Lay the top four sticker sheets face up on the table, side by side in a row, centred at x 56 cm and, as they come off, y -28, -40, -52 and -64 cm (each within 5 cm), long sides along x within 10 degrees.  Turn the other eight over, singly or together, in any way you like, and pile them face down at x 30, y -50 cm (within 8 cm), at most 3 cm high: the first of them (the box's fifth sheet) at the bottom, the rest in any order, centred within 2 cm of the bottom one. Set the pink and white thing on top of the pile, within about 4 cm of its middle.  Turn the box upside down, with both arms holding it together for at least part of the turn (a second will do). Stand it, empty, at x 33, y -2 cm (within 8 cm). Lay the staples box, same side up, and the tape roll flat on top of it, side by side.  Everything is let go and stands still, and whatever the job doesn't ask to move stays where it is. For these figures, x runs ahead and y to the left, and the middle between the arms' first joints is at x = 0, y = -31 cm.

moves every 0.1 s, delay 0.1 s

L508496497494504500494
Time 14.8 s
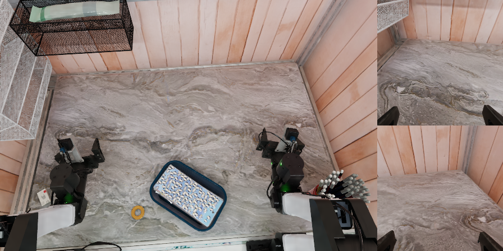C564 R576690332511520597599500489092 L407690331485523596599498516092

L515493493489508500494
L522487490484511500489
L528486491481515500492
L532496487474517501487
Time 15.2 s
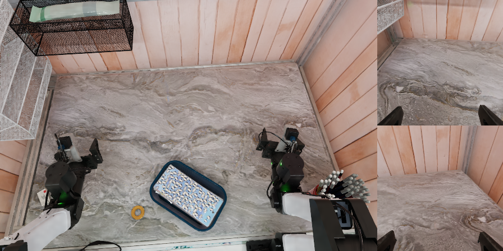C564 R576690332511520597599500489092 L410685329490529595599498511081

L534505481469518501491
L539506476465521501485
L542503471463522501489
L548501466460524501485
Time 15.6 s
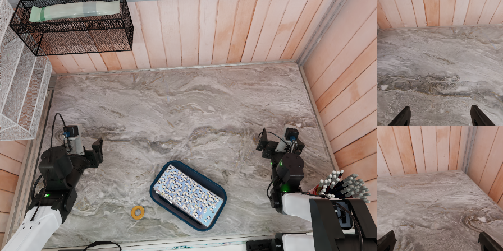C564 R576690332511520597599500489092 L420680328506550587600498494063

L553502459458526501490
L560511453454528501488
L563517446452528501493
L568524440453528502495
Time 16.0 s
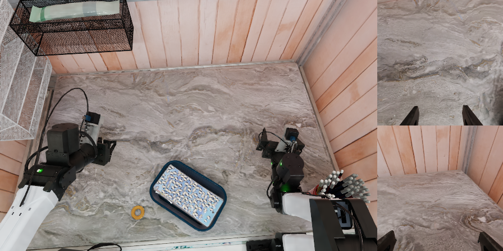C564 R576690332511520597599500489092 L439677322526576560595492470046

L570525438455526502500
L569525438457525501500
L568523442459522501500
L543512457471513500500
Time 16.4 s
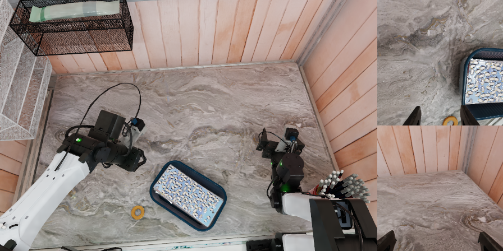C564 R576690332511520597599500489092 L463685308536592515583476449043

L520503471481506500500
L501494481490500499500
L498492490494499499500
L499493493495499499500
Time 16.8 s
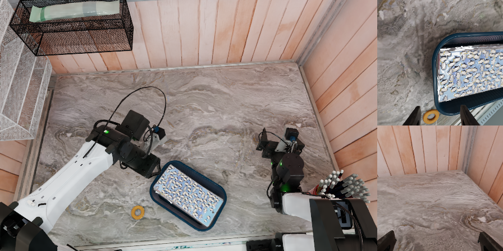C564 R576690332511520597599500489092 L472689301536593496578467446043

L499493494496499499500
L499493495496499499500
L499493496497499499500
L499493496497499499500
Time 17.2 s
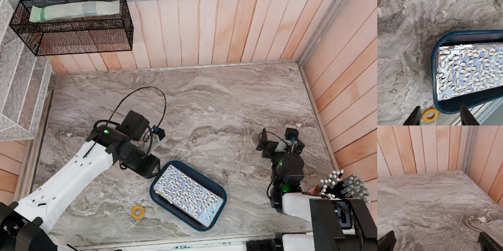C564 R576690332511520597599500489092 L472689300536593495578467447043

L499493496497499499500
L499493496497499499500
L499493496497498499500
L499493496497498499500
L499493496497499499500
L499493496497499499500
L499493496497499499500
L499493496497499499500
L499493496497499499500
L499493496497499499500
L499493496497499499500
L499493496497499499500
L499494497497499499500
L499496497
L500498498
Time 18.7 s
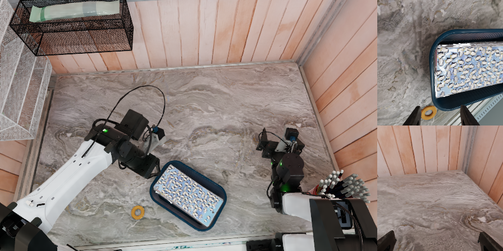C564 R576690332511520597599500489092 L472687299537593494578465448043

hold
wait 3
L502514500
L504529500
L504544500
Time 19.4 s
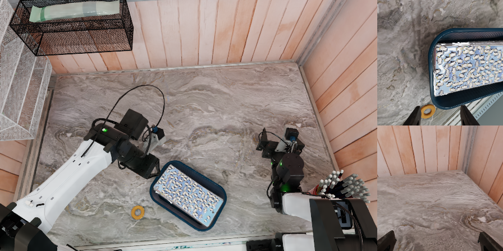C564 R576690332511520597599500489092 L472687299537593493578465448043

L505552500
L504549503
L502543506
L502537505503500499500
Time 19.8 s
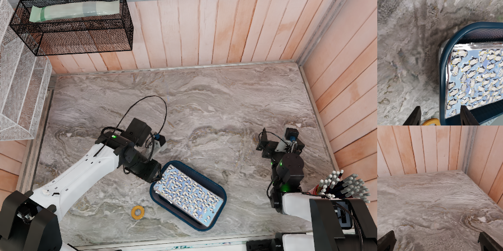C564 R576690332511520597599500489092 L472701298536593491579464450043

L501534502503500499500
L497534496
L491538490
L491531491
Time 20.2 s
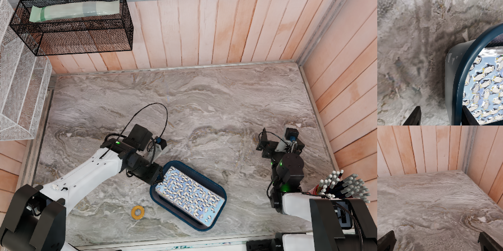C564 R576690332511520597599500489092 L472709298538592493578463449043

L494521496
L495514499
L494514497500501503500
L494514497500501503500
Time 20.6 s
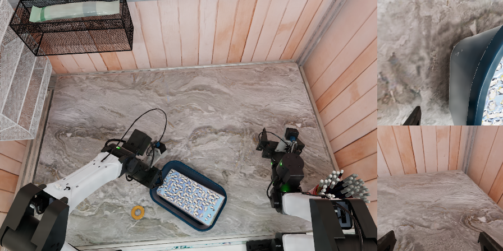C564 R576690332511520597599500489092 L472712297539592493578463450043

L494514497500501503500
L499502502500501503500
L504491508500501503500
L507481506500501503500
L509474502
L503481495499500503460
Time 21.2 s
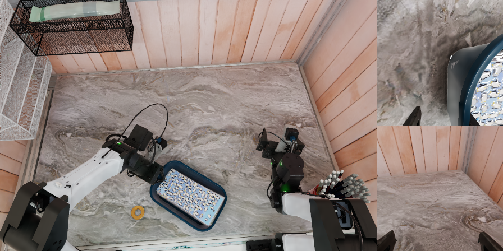C564 R576690332511520597599500489092 L473709300539592494578463449043

L501488492499500503460
L498492494500500502479
L496494497501500503494
L496494497501500503494
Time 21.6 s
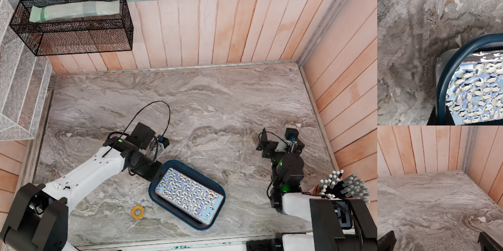C564 R576690332511520597599500489092 L475707299540592492578462450007

L496494497501500503494
R489497497496494508500 L496494497501500503494
R478494493492489516500 L496494497501500503494
R467489490488483524500 L493494494501493503494
R460490489485479530500 L490494492501487502494
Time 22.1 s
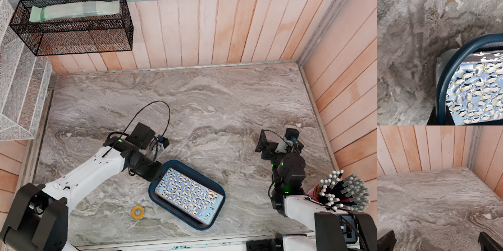C564 R573688331503523597600507495092 L475706299539592492578463450007

R455502486477476533500 L488496490501481502494
R450511480472473535500 L490499492501479500494
R448513474468471532500 L492500496502477499494
R448510469467470530500 L493501498502476499494
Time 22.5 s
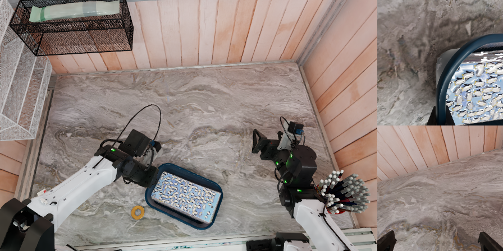C564 R562682327475535590593535512092 L470705294537593497586465464007

R449508464466468524500 L494500500503475499494
R451508459465467520500 L494499501504474499494
R454512453464465514500 L493499501504474499494
R458515448463464509500 L492499502503474499494
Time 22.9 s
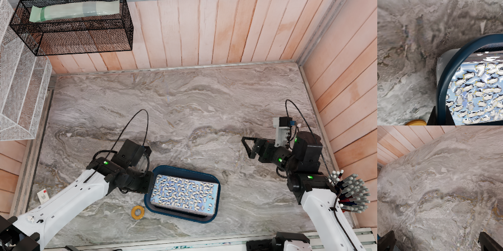C564 R550681319444551565578559522092 L467705290536593504592466483007

R461514444464463505500 L492500502503474499494
R464512443465463502500 L493500502503474499494
R464512440466463501500 L496500503503481499494
R466511439466463500500 L499499506503487499494
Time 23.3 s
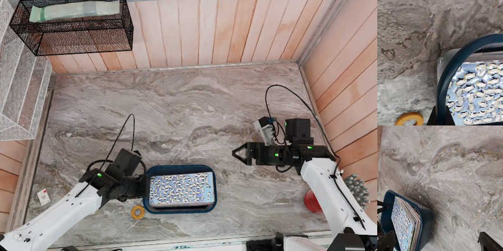C564 R542684307428565523569568524092 L464705288532594512594467504007

R468516445471468501500 L501500508503492498494
R470520452475473501500 L502500507504495498494
R471525464483483501500 L503500506504497498514
R470527478490491501500 L503499505503498498510
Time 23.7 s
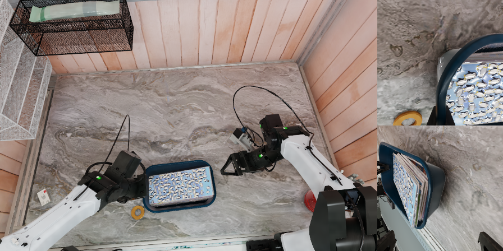C564 R534690295428567482563574525092 L464705288531594515594468511007

R469522487495497501500 L503499505503498498508
R467518492497500501500 L503499505503499498500
R465513497498502502500 L503499505503500498500
R465511498497502502500 L503499504503500498500
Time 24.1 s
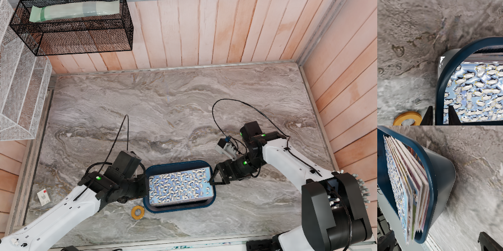C564 R525698290431568475562574528092 L464705289530594516594468512017

R475507499496503502500 L503499504503500498500
R486503499496503502500 L503499504503500498500
R494500498496503502500 L503500504503500498500
R497499495495501502500 L503500504503500498500
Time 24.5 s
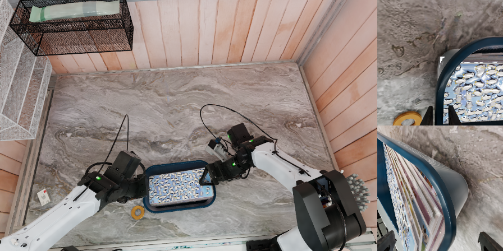C564 R518700291430568476562573528092 L464705289531594516594467512017

R497499493495500502500 L503500503
R497499492495500502500 L502501502
R498499492495500502500 L502501502
R498499492495500502500 L502501502
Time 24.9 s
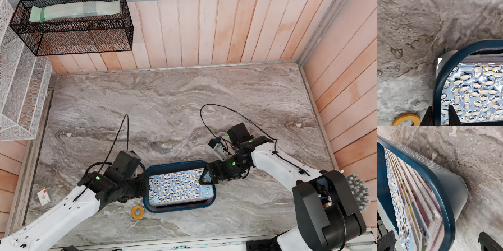C564 R518700291430568477562573527092 L464705289531594517594467512017

R498499492495500501500 L502501502
R498499491495500501500 L502501502
R498499492495500501500 L501501501
R498499492495500501500 L501500501
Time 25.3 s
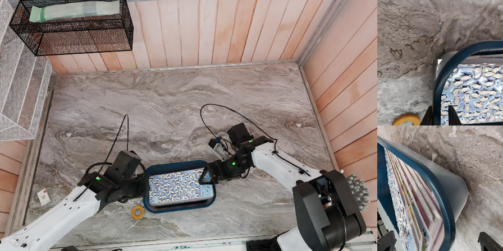C564 R518700291430568477562574527092 L464705290531593518593466512017

R498499492495500501500
R498499492495499501500
R498499491495499502500
R498499492495499502500
R498499492495499501500
R498499492495499501500
R498499492496499501500
R498499492496499501500
R498499492496499501500
R498499492496499501500
R498499492496499501500
R498499492496499501500
R499499492496499501500
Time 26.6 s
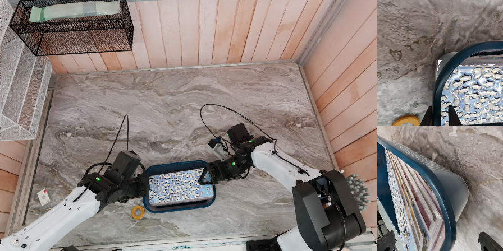C564 R517700291430567477562574526092 L464705290532593518593466511017

R500500494497500501500
R500500496
R500501497
hold
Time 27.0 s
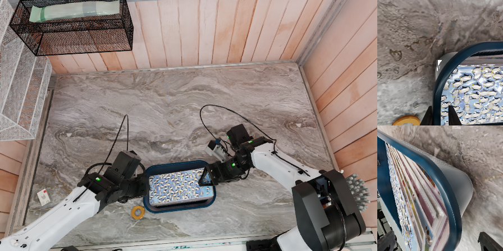C564 R517700290429566475561575525092 L464705290532593518593466511017

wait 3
R496504498501499495495
R491508496502498491495
R493508498503498491500
R498506503504500493500
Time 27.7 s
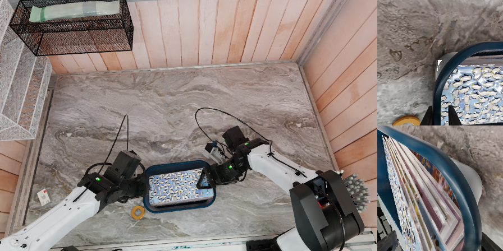C564 R515701287432568472563574526087 L464705290532593518593466511017

R509504509503502496500
R516502510503501497500
R520501508503501499500
R522499507502500500500
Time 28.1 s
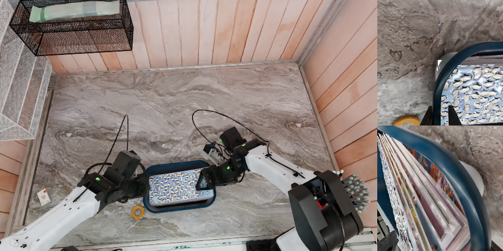C564 R516701287433569473564572526087 L464705290532593518593466511017

R522498504
R522498502501498501500
R522497501501499501500
R522497501501499502500
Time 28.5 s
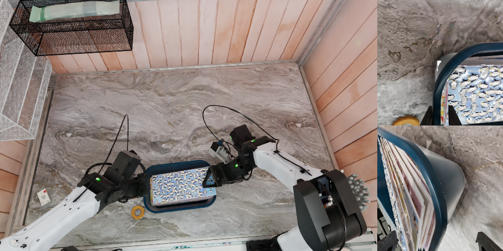C564 R521701289431567474563574524087 L464705290532593519593466511017

R522496500501499502500
R522495499500500502500
R516497499
R509498498
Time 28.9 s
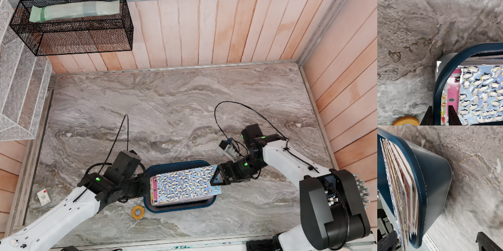C564 R527700290429565475561576522087 L464705290532593519593466511017

R507494499501498500504
R508489499
R505484501500504508492
R500480504500511517490
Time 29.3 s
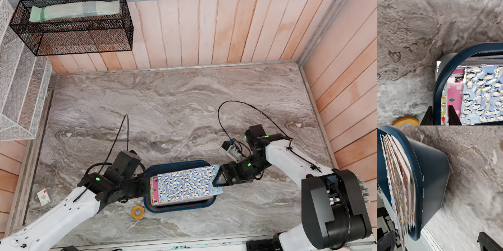C564 R529699288428564473560577521088 L464705290532593519593466511017

R495477505499516525483
R490476504499518529488
R488474508500519531482
R487473512501520532488
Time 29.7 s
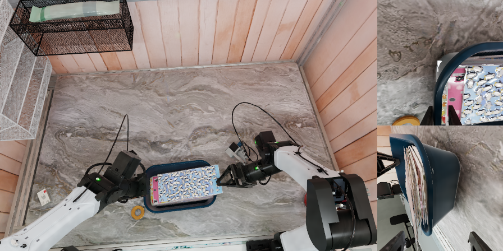C564 R528696287413546482546589507067 L464705290532593519593466511017

R491478514503515523474
R495484515505509515480
R498487516506504508489
R500490512505502505500
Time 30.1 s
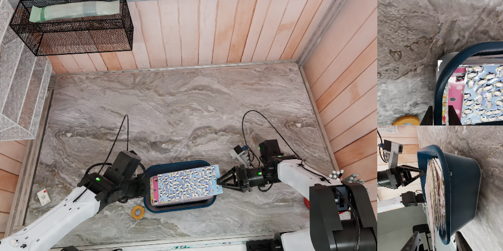C564 R525692288404528494528596499039 L464705290532593518593466511017

R501493508504502503500
R502495507503502502500
R502496506503502501500
R502496505503501501500
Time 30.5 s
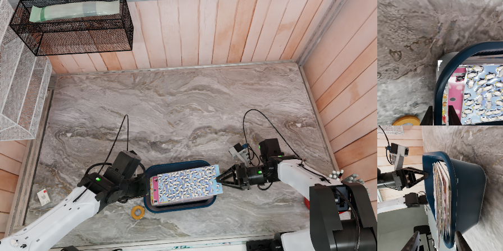C564 R524691289403525495525597500038 L464705290532593518593466511017

R502496504
R502496504503501501500
R502496504503501501500
R502496504503501501500
R502496504
R502496504503501500500
R502497504
R502497504
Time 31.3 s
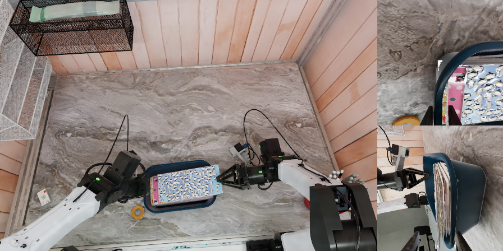C564 R525691289403525496525597500038 L464705290532593518593466511017

R501497504
R501497504
R501497504
R502497504
R502497503
R501497503
R501497503
R501497503
R501497503
R501497503
R501497503
R499497502502500500495
R498498500502499500495
R498499500
hold
R499500500500499500466
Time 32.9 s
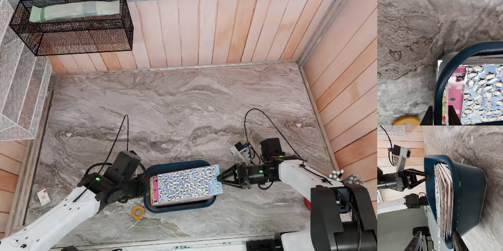C564 R525691290403525497525597502034 L464705290532593518593466511017

R499500500500499500466
R499500500500499500487
hold
hold
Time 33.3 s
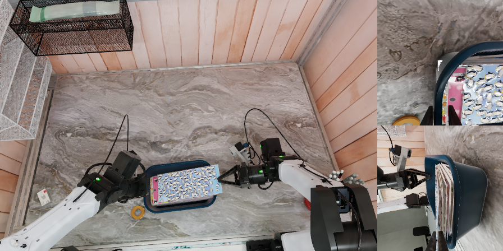C564 R525690290403524497524597502002 L464705290532593518593466511017

hold
hold
R499502500
R499503500
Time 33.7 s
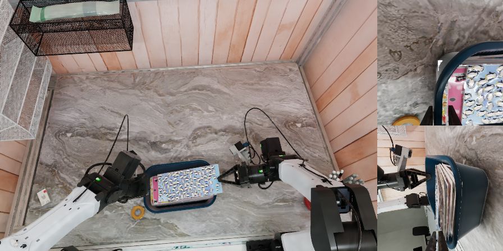C564 R525690290403524496524597502002 L464705290532593518593466511017

R499502500
R500502500
R500502500
R500502500
R500502500
R500502500
R500502500
R500502500
R500502499
R500502499
R500502499
R500502499
R500502499
R500502499
R500502499
R500502499
R500502500
R500502500
R500502500
R500502500
R500502500
hold
R501502500
R501502500
R502484500500504504498 L500500500500500500526
R503465501501508509498 L500500500500500500526
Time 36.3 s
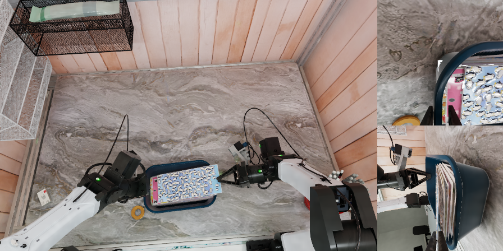C564 R524690290403524496524597502002 L464705290532593518593466511023

R504449501501511513498 L495484497500500500514
R504437502502513517498 L489467494
R501445505501511516498 L473450495503500500500
R499455507499510515498 L458442498506499500500
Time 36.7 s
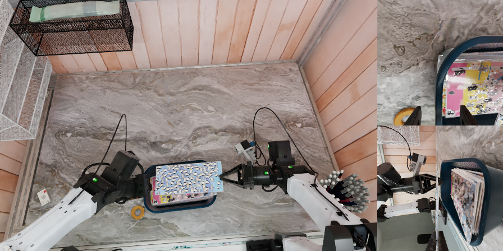C564 R525678289402516507516599502002 L463700289532593519593466512042

R493467517499511511498 L440446497506500502500
R488474525500513508498 L433453493505502503500
R475478542502520504498 L454472490501505503500
R467481558504528501498 L480488487498508502500
